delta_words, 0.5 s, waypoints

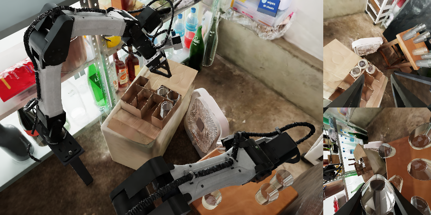R 209 691 331, 0 75 66, 37 61 -70, 50. L 24 715 642, 64 74 -23, 8 -36 -93, 57. Camera 960, 0 83 56, 100 0 0

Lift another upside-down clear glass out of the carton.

R right 17 up 3 near 63 tipnear 12 cw 5 tipright 11 close 44 L left 15 down 44 away 14 tipaway 3 ccw 1 tipleft 18 close 1
